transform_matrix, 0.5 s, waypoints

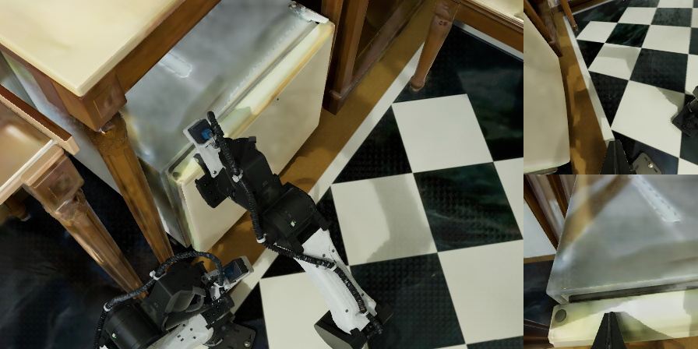R 202 232 467, 39 80 -46, 90 -44 0, 0. L 64 115 309, 70 -48 -54, -63 -76 -15, 0. Camera -199 -26 1325, 43 15 -89, 33 -94 0
right matrix: 0.197 0.899 0.391 0.202 0.411 -0.438 0.800 0.232 0.890 0.003 -0.456 0.467; gripper: 0.000
left matrix: 0.337 -0.633 0.697 0.064 -0.441 -0.760 -0.477 0.115 0.832 -0.146 -0.535 0.309; gripper: 0.000

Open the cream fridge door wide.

right matrix: 0.229 0.898 0.375 0.203 0.472 -0.440 0.764 0.232 0.852 0.002 -0.524 0.436
